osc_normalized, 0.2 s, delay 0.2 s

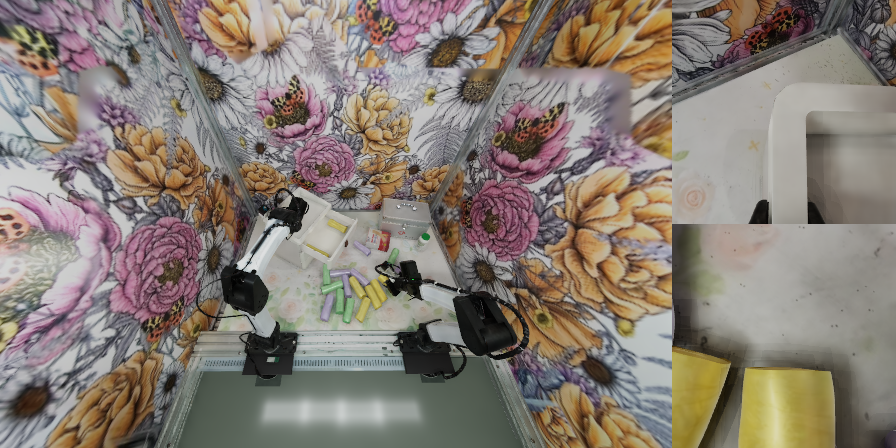R 251 -202 14, 42 37 -82, 65 -76 -1, 28. L 388 309 263, 44 59 -68, 86 -50 12, 17. Camera -128 55 901, 65 -1 -76, -1 -100 1

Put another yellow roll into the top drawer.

[0.053, 0.065, 0.294, 0.031, -0.025, 0.044, 0.79, 0.000, 0.000, 0.000, 0.000, 0.000, 0.000, 0.93]
